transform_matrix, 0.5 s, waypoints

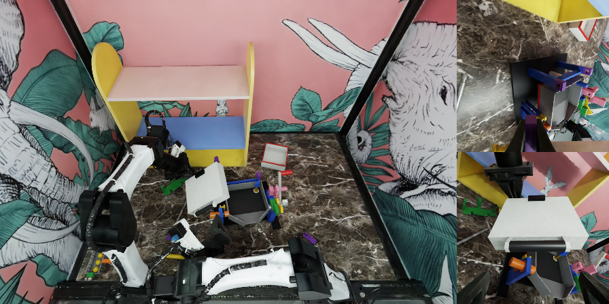R 150 107 224, 97 1 -24, 15 -81 57, 91. L 369 172 173, 14 -60 -79, 12 -78 62, 10. Camera -112 36 878, 64 0 -77, -1 -100 0
right matrix: 0.186 0.150 0.971 0.150 0.590 -0.807 0.012 0.107 0.785 0.571 -0.239 0.224; gripper: 0.091
left matrix: 0.983 0.123 0.136 0.369 0.181 -0.777 -0.602 0.172 0.032 0.617 -0.787 0.173; gripper: 0.010

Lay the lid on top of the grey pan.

right matrix: 0.115 0.123 0.986 0.162 0.616 -0.787 0.026 0.109 0.779 0.605 -0.167 0.226; gripper: 0.092
left matrix: 0.982 0.125 0.139 0.368 0.183 -0.778 -0.601 0.172 0.033 0.616 -0.787 0.173; gripper: 0.000
